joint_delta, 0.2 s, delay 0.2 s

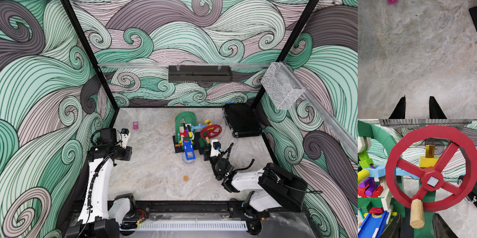R joints 49 85 15 69 40 1, 302 -115 169, 99 17 0, 17 -99 0, 41. L joints 11 58 59 -64 9 17, 233 324 189, 46 -7 -88, -14 -99 0, 30. Camera -126 57 887, 64 0 -76, 0 -100 0

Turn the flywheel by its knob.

R482522518505477497501 L500500500500500500501
